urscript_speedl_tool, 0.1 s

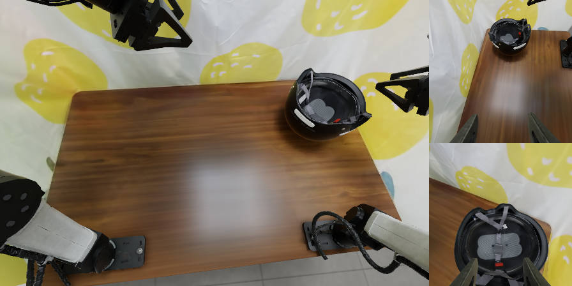R 393 310 303, -45 54 71, 85 2 53, 49. L -45 192 287, 72 65 26, 27 9 -96, 55. Camera 580, 4 90 43, 100 -4 0

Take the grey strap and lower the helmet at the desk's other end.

speedl(in_tool([0.000, 0.000, 0.000, 0.00, 0.00, 0.00]), a=5) # right
rq_move(120) # right
speedl(in_tool([0.000, 0.000, 0.000, 0.00, 0.00, 0.00]), a=5) # left
rq_move(107) # left
